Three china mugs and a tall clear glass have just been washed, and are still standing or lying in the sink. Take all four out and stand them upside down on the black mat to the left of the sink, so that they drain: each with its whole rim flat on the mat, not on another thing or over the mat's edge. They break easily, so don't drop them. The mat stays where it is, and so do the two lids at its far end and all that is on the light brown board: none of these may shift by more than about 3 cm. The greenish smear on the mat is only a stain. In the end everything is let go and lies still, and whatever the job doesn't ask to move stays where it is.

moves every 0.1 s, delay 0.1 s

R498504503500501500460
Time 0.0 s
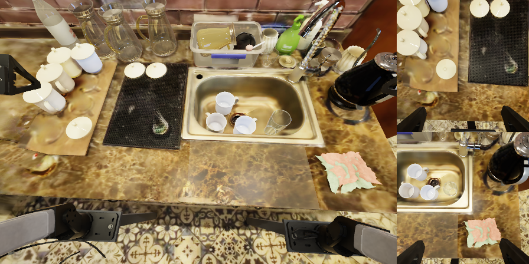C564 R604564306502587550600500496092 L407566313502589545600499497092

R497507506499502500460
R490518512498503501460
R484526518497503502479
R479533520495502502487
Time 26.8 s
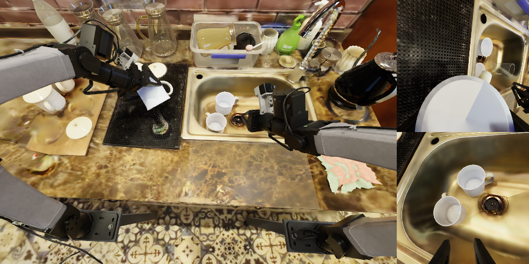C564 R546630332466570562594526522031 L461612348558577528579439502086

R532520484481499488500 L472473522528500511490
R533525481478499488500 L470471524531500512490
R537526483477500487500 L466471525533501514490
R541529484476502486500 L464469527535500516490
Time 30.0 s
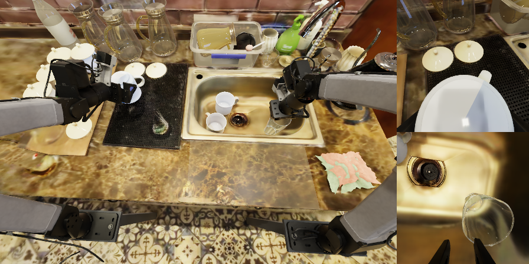C564 R578643337503597522600495508031 L435615358528555579594500467086

hold
hold
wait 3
R498503508504500501500 L500500505504500502490
R497506516507500501500 L498500510510499504490
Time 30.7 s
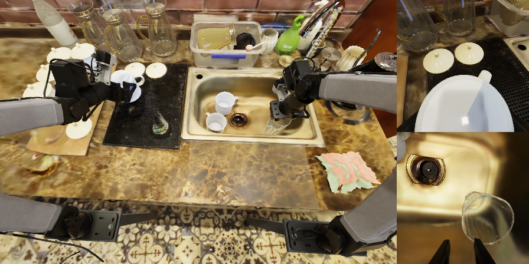C564 R578643337503598521600495508031 L435615359528554580594500467086

R498517515506500501500 L498512508507499504490
R498525514504500500500 L498522502503499503490
R499529510 L500525497499500502490
R500525508 L501521496
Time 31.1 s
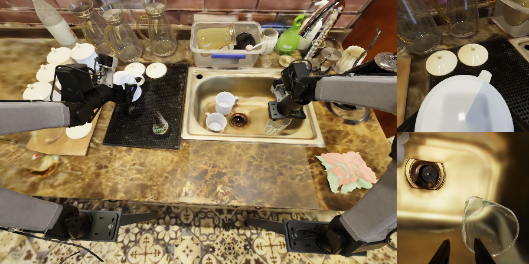C564 R578649339503597522600495508031 L434620360526551582595503468086

R500519509503500500500 L502516497500501501490
R500514509504500500500 L502513498500501501490
R500513509503500500500 L502511498
R500511508503500500500 L502511497499501501490
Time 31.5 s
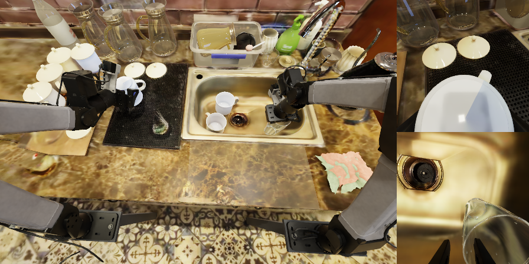C564 R578653340503597522600495508031 L434624360525552582595504468086

R500510504501500500500 L502510497
R501509501500500500500 L502510496
R501508499499500500500 L502510496498501501490
R501507499 L502509496
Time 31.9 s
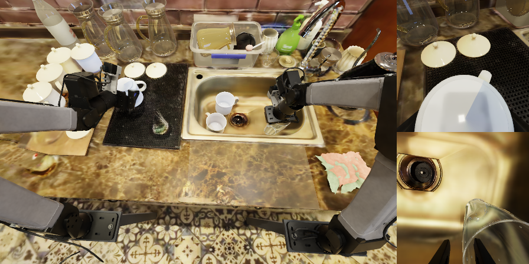C564 R578655340504598521600495508031 L434625360525552581595503468086

R500506500 L502508496
R499505500 L502507497
R499505500 L502507497
R499505500 L502507497
R499505500 L502506497
R499504500 L502506497
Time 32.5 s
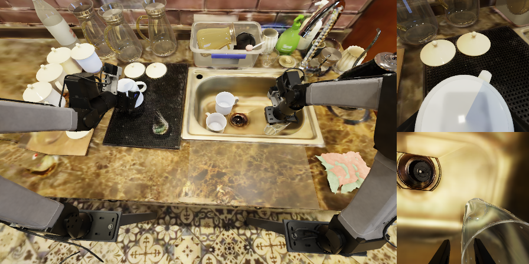C564 R579656339504598520600495507031 L434626359525553581595504468086

R499502501 L502506497
L502506497
L502506497
L501506497
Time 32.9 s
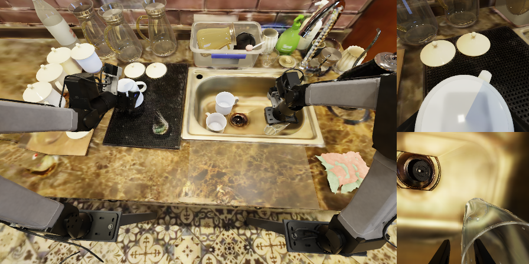C564 R579656339504598521600495507031 L434626359526552581595504468086

L501506497
L501506497
L501506497
L501505497
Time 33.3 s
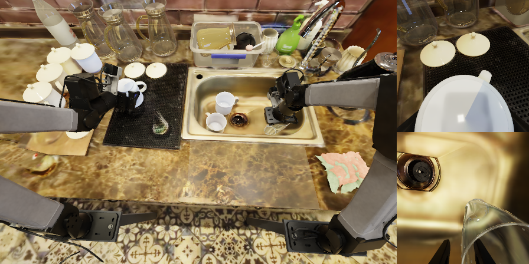C564 R579657339504598521600495507031 L434626359526552582594504468086

L501505497
L501505497
R500500500499500500469 L501505497498500500514
R500500500499500500469 L501505497498500500506
R500500500499500500486 L501505497498500500506
R499500500499500500493 L500502498
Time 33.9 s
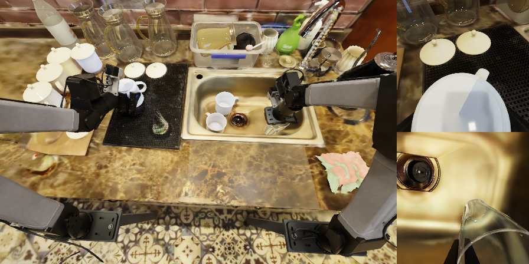C564 R579657340504598521600494508008 L434627359524553581595505468091

R499500500499500500493
R499500500499500500493
R500496496498500500493 L499499494498501500500
R501491493496500500493 L499499490497501500500
R494478494498501504493 L496495479496501500500
R486465495499502509493 L494489472496501500500
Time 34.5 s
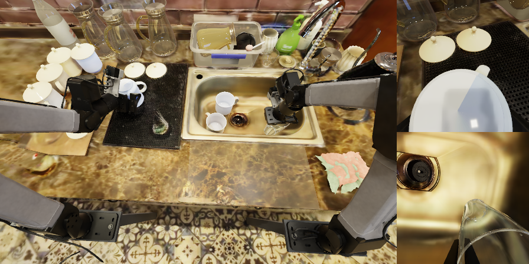C564 R579657338504598519600494508008 L434629357524555580595505468091

R487465498501502509493 L495486477497501499500
R479454502505504512493 L500480480499504497500
R474444507509506515493 L503479478499507496500
R470436510511507516493 L505478474499509495500
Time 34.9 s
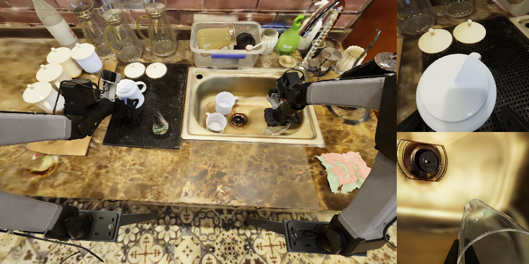C564 R575653335496599515600503505008 L434626349526557578594503466091

R464435509512507518493 L510473474501511494500
R459439504510505518493 L512471477502512493500
R456443501509504519493 L512471478502511492500
R466453499507504515493 L508477484502509494500
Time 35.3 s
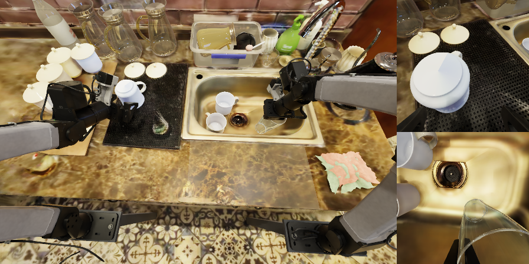C564 R565641337483596523599517502008 L438619342538555575590498456091

R466453499507503516493 L509478485502509493500
R465452498507503517493 L510479485502509493500
R459448497508503519493 L512476483502510492500
R465452497508502517493 L508477487503508494500
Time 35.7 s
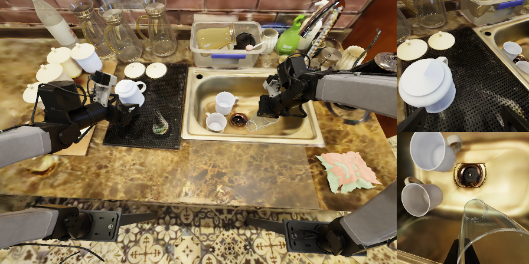C564 R557635336473593524596528499008 L442614338548551572585493448091

R463450498508501518493 L509477487503509493500
R462448500509501520493 L510479486502509492500
R458444500510500522493 L512477484502511491500
R464448502510500519493 L507480488502508493500
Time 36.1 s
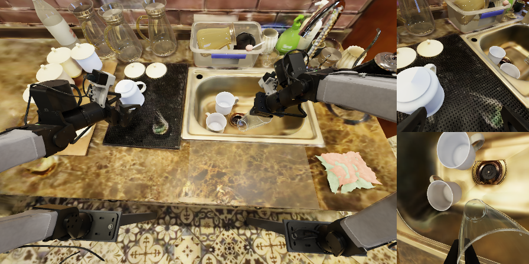C564 R549630334464590524593538498008 L446610335556547569580490441091

R462444503511499520493 L508479487502508492500
R461442503511499522493 L508479487502509492500
R457439503512498524493 L509478485502510491500
R453433502512497526493 L511476485502511489500
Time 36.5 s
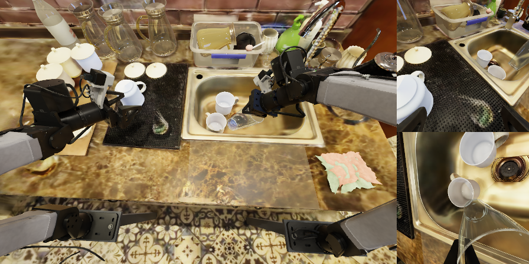C564 R539623332451584525586551498008 L450605331566541563573487433091

R452431501512496528493 L511475484502512488500
R458435501512496526493 L510477486502511489500
R458432500512495527493 L510475486503512488500
R457429498512494529493 L511473485504513486500
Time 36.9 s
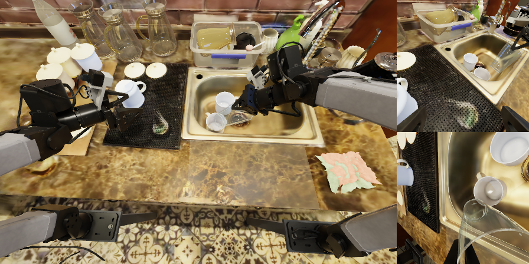C564 R530616331439575525578563500008 L454603327575536556565480426091

R465436499512495525493 L507476489504510489500
R474442499512496520493 L504479492503507492500
R473438498512494522493 L505480492503508490500
R467432496512493526493 L508480488502511488500
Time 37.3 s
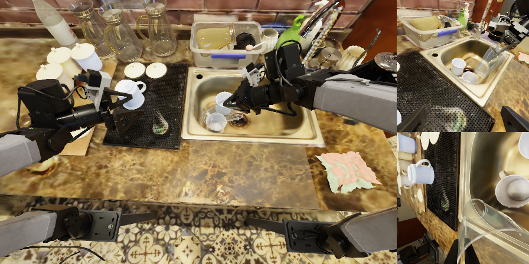C564 R522610331429566524568574500008 L457599324583528548555476420091

R469434496512493524493 L505483491502509489500
R467431494512491526493 L506486490500511489500
R467429493512490529493 L507487489499512488500
R466427492512488531493 L508488488499514487500
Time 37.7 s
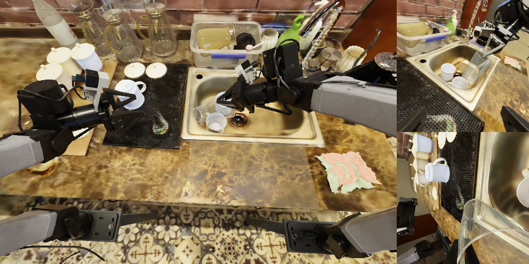C564 R515604330419554522555583502008 L461597321590520539543471415091

R465427490512486533493 L508488487499514487500
R467429488512485533493 L508486489500513487500
R471435488511484531493 L508484490501512488500
R478447489510486525493 L505485493501509491500
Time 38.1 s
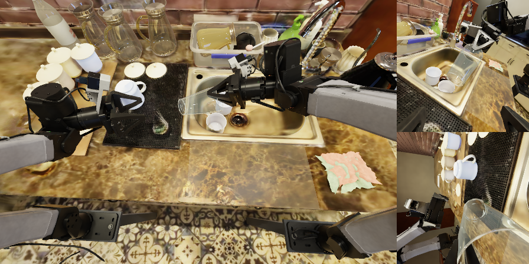C564 R508594329408535518537593507008 L463597318595511529531464412091

R482453489509486523493 L506486498502506494500
R485455487510487523493 L508487502502504496500
R486456487510487522493 L508490505501503497500
R489462487510488519493 L507490507502502498500
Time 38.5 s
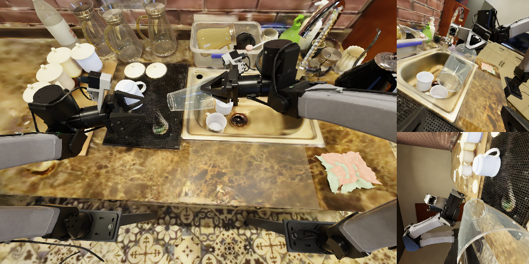C564 R503589329402517510518598508008 L466595317597506523523462411091

R491467488510489516493 L506487509503501498500
R494472488509490513493 L506485510504501498500
R494476489509491512493 L507486510504500498500
R495478489508492511493 L505487511503499499500
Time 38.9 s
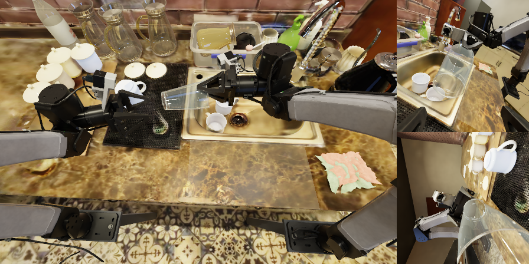C564 R501588328400509504509599507008 L468595317598504520520462410091

R496477489509494509493 L503488510503499499500
R498475489509495508493 L500489511502498499500
R498472489510496507493 L499491510502497499500
R498473490510496507493 L498491510501497499500
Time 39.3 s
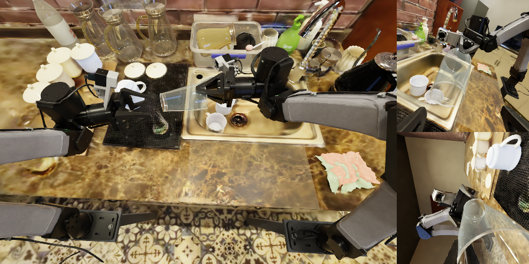C564 R500589328400506502506600506008 L469594317598504519519463409091

R498475490510496506493 L498491510501497499500
R499476490510496506493 L498492509
R499477491509497505493 L498493509
R500480494508498504493 L498495507
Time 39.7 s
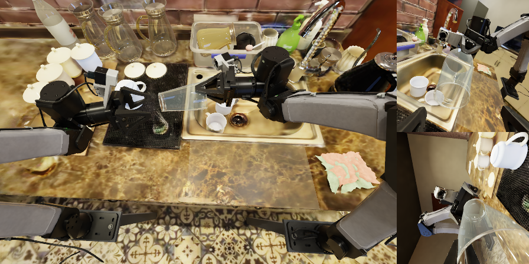C564 R499588327400504500504600508008 L470593318598503519519464409091

R501482497507499504493 L498497505
R501484498506500503493 L498499503
R502486499505501502493 L499499502
R502490500503501501493
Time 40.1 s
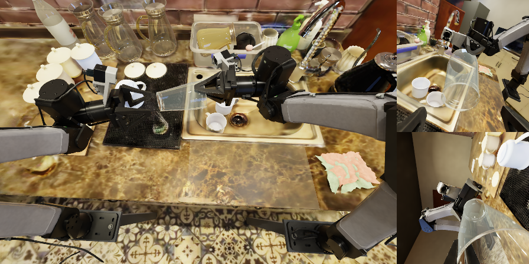C564 R499585326400501498501599513008 L470592319598503520520464409091

R501492500
R501496501
hold
R500502502
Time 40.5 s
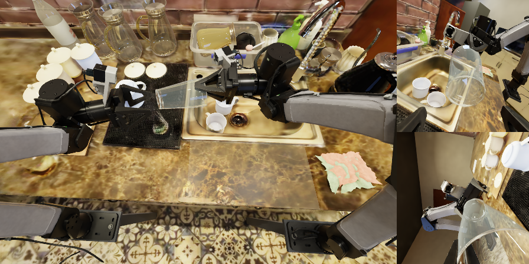C564 R499582325400500498500599515008 L470592320598503521520464409091

R500502502
R500501502
R500502502
R500502502
R500501502
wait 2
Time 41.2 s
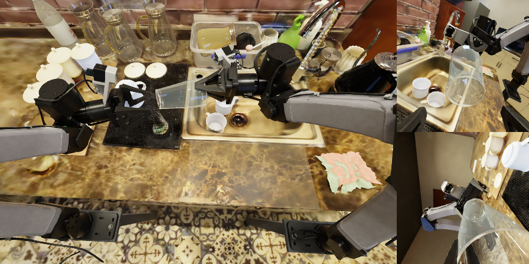C564 R499582325400500498500599516008 L470592320598503521520464409091

hold
L503500502500499500500
R500500500 L506499505500498500500
L514497507
R500500500500500500493 L522497507
L528498506500499500500
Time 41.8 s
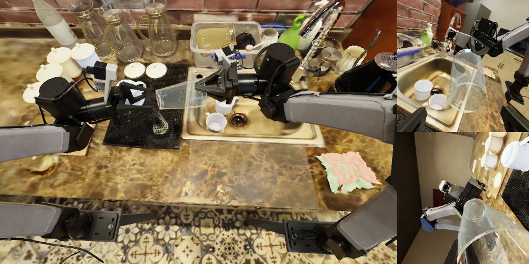C564 R499583325400500498500599515008 L473589321598502522521466408091

L526501506499499500500
L522503507499498500500
L517503506
L514503505500499500500
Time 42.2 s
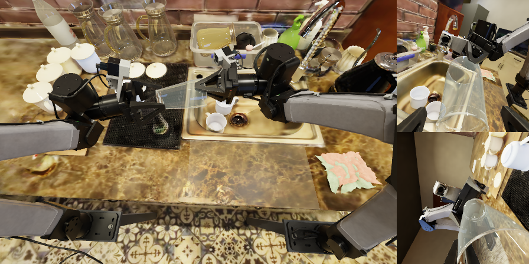C564 R499583325400500498500599515008 L479588322598501521520468408091

L512502504
L511502504
L510504502499500500500
L509508500497500501500
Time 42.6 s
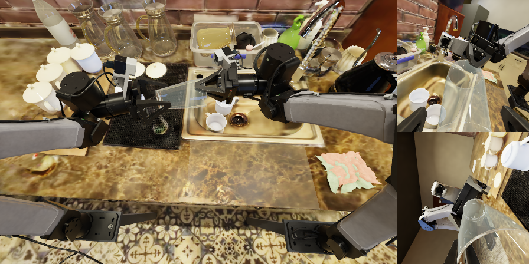C564 R499583325400500498500599515008 L483588323598501522521468407091

L508511499495501502500
L506509499495501502500
L505509499496501501500
L504508499496500501500
